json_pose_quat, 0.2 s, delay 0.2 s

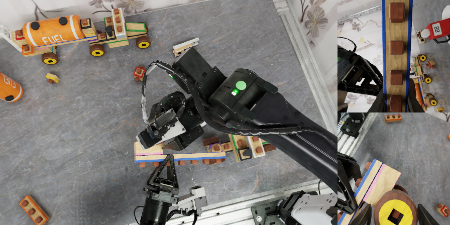R 266 6 216, -9 65 -75, 93 32 16, 65. L 204 1 175, 90 -44 0, 12 24 -96, 31. Camera 162 7 759, 26 -6 -96, -22 -98 0
{"right": {"position": [0.266, 0.006, 0.216], "rotation": [0.234, -0.521, -0.778, -0.262], "gripper": 0.065}, "left": {"position": [0.204, 0.001, 0.175], "rotation": [0.451, -0.290, 0.644, -0.545], "gripper": 0.031}}

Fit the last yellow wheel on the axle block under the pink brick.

{"right": {"position": [0.266, -0.006, 0.235], "rotation": [0.231, -0.519, -0.778, -0.268]}, "left": {"position": [0.204, 0.002, 0.172], "rotation": [0.452, -0.293, 0.646, -0.541], "gripper": 0.000}}
